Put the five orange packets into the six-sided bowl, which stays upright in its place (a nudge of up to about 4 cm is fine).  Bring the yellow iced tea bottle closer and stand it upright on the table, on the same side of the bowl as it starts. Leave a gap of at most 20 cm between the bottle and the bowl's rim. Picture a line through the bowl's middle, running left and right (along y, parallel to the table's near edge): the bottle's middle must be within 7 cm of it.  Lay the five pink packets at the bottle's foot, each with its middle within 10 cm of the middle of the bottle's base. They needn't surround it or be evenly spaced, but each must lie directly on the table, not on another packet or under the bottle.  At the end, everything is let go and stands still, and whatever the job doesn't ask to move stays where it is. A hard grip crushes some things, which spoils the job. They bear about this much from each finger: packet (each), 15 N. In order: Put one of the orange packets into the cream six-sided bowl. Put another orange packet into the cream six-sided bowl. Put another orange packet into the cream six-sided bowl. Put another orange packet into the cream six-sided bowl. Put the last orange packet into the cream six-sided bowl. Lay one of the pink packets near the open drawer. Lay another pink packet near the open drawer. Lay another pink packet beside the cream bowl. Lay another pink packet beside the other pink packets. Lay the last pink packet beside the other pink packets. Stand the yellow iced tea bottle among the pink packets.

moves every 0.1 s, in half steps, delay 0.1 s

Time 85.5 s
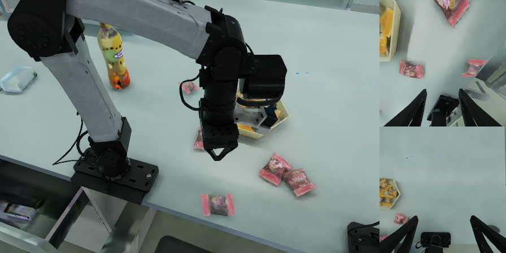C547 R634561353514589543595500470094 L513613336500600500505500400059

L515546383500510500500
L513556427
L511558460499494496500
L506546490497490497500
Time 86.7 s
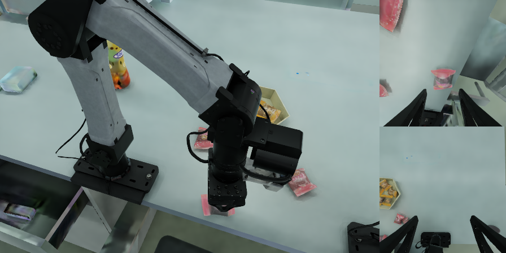C547 R634561353514589543595500470094 L516624317500600500496500400059

L494504501
hold
hold
hold
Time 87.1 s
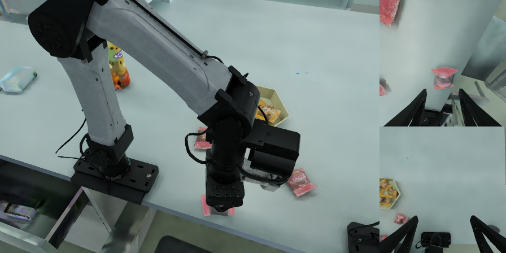C547 R634561353514589543595500470094 L515625317499600501498501400059

L500510500
L500520500
L500536498498502500495
L501546498498502499495
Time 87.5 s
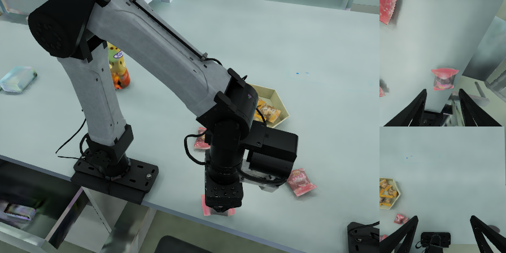C547 R634561353514589543595500470094 L514627317499600501498501400058

L505546495500502498495
L507542494498502499495
L513526493497502497495
L511518495497502497495
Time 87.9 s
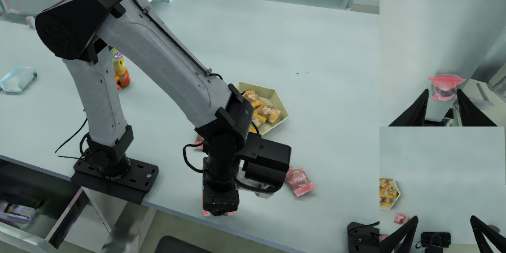C547 R634561353514589543595500470094 L513634318498600501498501400051

L507508494498502499495
L505506495500502500495
L501504496500502500495
L500504498500500502495
